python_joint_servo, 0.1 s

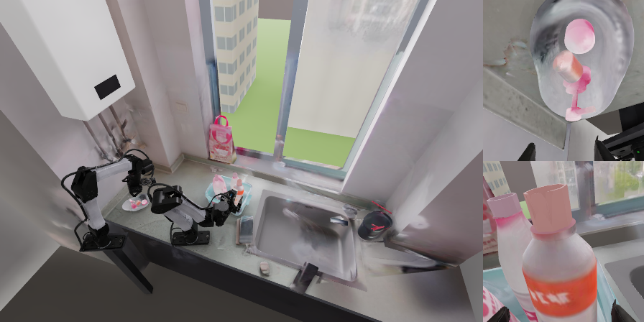R joints -84 69 8 50 -55 2, 165 -478 168, 88 -47 -9, -48 -86 -18, 72. L joints -35 102 81 -83 -15 26, 245 112 131, -3 35 -94, -90 -43 -13, 41. Camera -594 -474 1165, 72 -4 -70, -5 -100 0
right.servo_j([-1.472, 1.202, 0.147, 0.873, -0.965, 0.037])
right.gripper.move(0.072)
left.servo_j([-0.615, 1.780, 1.412, -1.450, -0.264, 0.458])
left.gripper.move(0.041)

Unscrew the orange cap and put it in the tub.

right.servo_j([-1.597, 0.918, 0.302, 0.494, -1.097, 0.007])
right.gripper.move(0.073)
left.gripper.move(0.040)
